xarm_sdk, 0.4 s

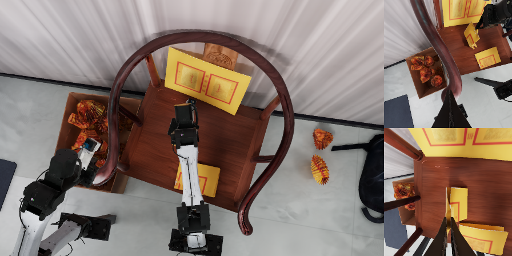R 434 -110 162, 32 16 -93, -12 -97 -21, 9. L 247 146 320, 50 -22 -84, -40 -92 0, 0. Camera 175 -186 1374, 21 3 -98, 14 -99 0
right.set_servo_cartesian([434.2, -110.0, 161.7, -167.3, -17.2, -10.7])
right.set_gripper_position(77)
left.set_servo_cartesian([247.3, 145.7, 320.0, 179.8, -33.3, -23.3])
left.set_gripper_position(0)

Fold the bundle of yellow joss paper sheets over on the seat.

right.set_servo_cartesian([426.9, -118.5, 182.4, -165.3, -18.2, -10.6])
right.set_gripper_position(0)
left.set_servo_cartesian([247.5, 145.7, 320.2, 179.8, -33.3, -23.3])
